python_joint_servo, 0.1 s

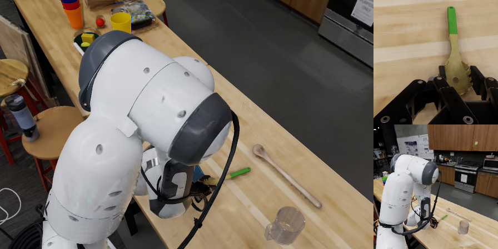R joints -31 20 42 -161 -140 122 -17, 419 37 18, 74 -28 -61, -35 -94 0, 39. Camera -12 -292 919, 46 47 -75, 71 -71 0
arm.servo_j([-0.536, 0.357, 0.739, -2.801, -2.451, 2.134, -0.302])
arm.gripper.move(0.039)

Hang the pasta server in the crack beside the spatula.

arm.servo_j([-0.537, 0.339, 0.744, -2.808, -2.444, 2.146, -0.297])
arm.gripper.move(0.000)
